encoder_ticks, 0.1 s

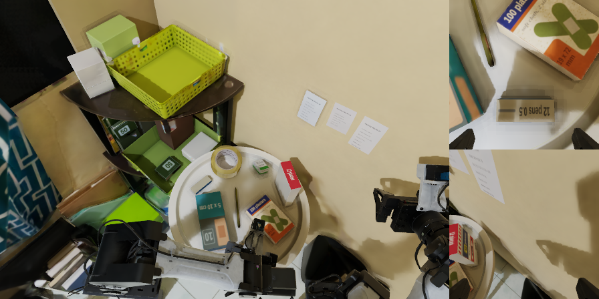R joints -42 38 64 -68 -35 -27, 188 -347 394, 83 2 -55, 2 -100 0, 95. L joints -89 107 69 -46 -32 -76, 95 -41 147, 53 -8 -84, -19 -98 -2, 89. Camera -83 31 960, 53 3 -84, 7 -100 1
1575,2483,2775,1275,1654,1738,95,1033,3264,2836,1522,1684,1180,89

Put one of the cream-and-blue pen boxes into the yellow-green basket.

1575,2483,2775,1275,1654,1738,95,1038,3286,2815,1575,1686,1187,89
